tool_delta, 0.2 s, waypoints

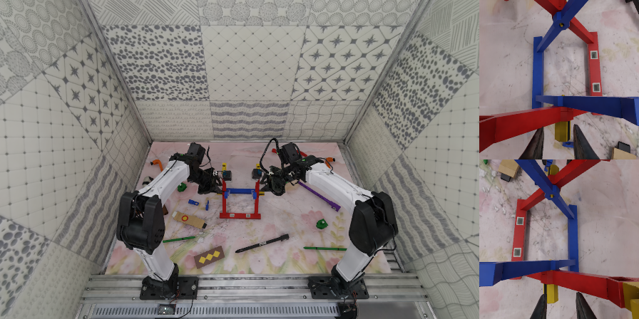R 101 728 457, -59 80 13, -1 -17 99, 29. L -83 745 459, 56 83 8, -4 12 -99, 30. Camera 881, 0 77 64, 100 0 0

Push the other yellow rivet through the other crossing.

R498473483507492506522 L488507476499495498501
